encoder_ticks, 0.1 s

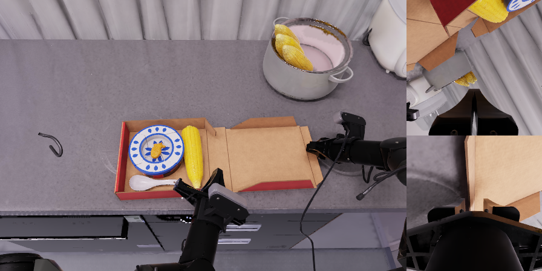R joints -24 96 -50 55 44 -58, 357 -324 31, 50 38 -78, -3 90 43, 28. L joints -83 99 -54 91 64 -97, 237 -41 144, 94 -24 -24, 33 81 49, 0. Camera -8 -2 711, 52 -2 -85, -3 -100 0
1772,3139,1475,2669,2550,1383,28,1101,3175,1431,3085,2773,942,0

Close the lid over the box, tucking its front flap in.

1778,3145,1478,2666,2544,1382,29,1101,3175,1431,3085,2773,942,0
